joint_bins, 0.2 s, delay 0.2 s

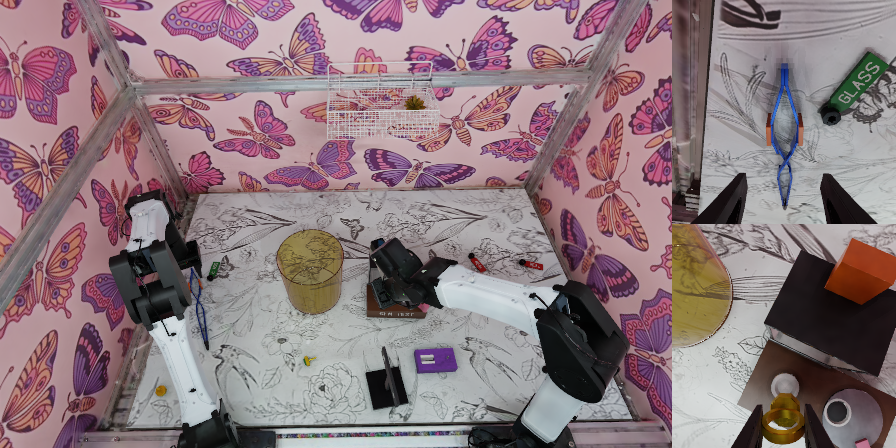R joints 42 100 66 -28 10 17, 325 -45 98, 46 19 -87, 39 -92 0, 27. L joints 22 136 120 -83 0 1, 392 460 66, -16 -6 -99, 36 -93 0, 53. Camera -117 66 887, 64 0 -77, -2 -100 -2

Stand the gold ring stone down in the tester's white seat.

122 135 134 124 115 126 69 128 130 130 127 128 128 149
